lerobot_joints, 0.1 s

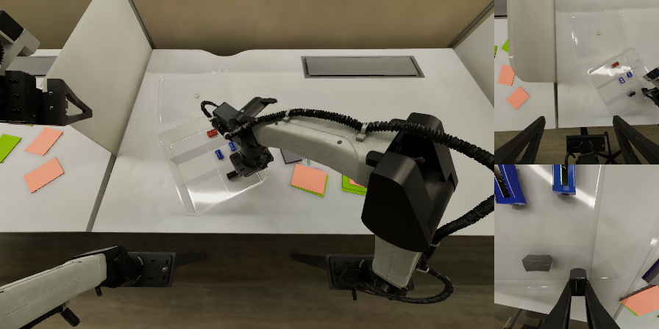R joints 49 123 97 -64 1 21, 271 -2 37, 1 -1 -100, 47 -88 1, 18. L joints 12 77 97 -84 7 12, 275 348 296, 46 -2 -89, -3 -100 1, 94. Camera 57 5 554, 41 1 -91, 1 -100 -1
{"right_j1.pos": 48.9, "right_j2.pos": 123.5, "right_j3.pos": 97.1, "right_j4.pos": -64.0, "right_j5.pos": 0.6, "right_j6.pos": 20.8, "right_grip.pos": 20, "left_j1.pos": 11.8, "left_j2.pos": 77.0, "left_j3.pos": 97.1, "left_j4.pos": -83.6, "left_j5.pos": 6.7, "left_j6.pos": 11.8, "left_grip.pos": 100}

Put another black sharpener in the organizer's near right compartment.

{"right_j1.pos": 49.3, "right_j2.pos": 126.9, "right_j3.pos": 99.6, "right_j4.pos": -62.8, "right_j5.pos": -0.1, "right_j6.pos": 21.7, "right_grip.pos": 5, "left_j1.pos": 11.8, "left_j2.pos": 77.0, "left_j3.pos": 97.1, "left_j4.pos": -83.6, "left_j5.pos": 6.7, "left_j6.pos": 11.8, "left_grip.pos": 100}
